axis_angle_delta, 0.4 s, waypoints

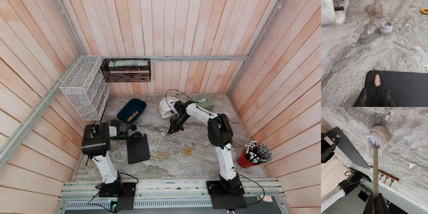R 309 -2 92, -39 61 -69, -27 -79 -54, 7. L 327 207 28, 23 -86 -45, -96 -26 0, 29. Camera -113 62 871, 64 -1 -77, -2 -100 0

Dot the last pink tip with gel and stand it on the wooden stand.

right position: 0.0 0.0 0.0; rotation: 0.70 -0.71 -0.06 0.1; gripper: 0.0
left position: 0.4 -1.5 -1.0; rotation: 0.42 0.20 0.88 0.5; gripper: 2.9
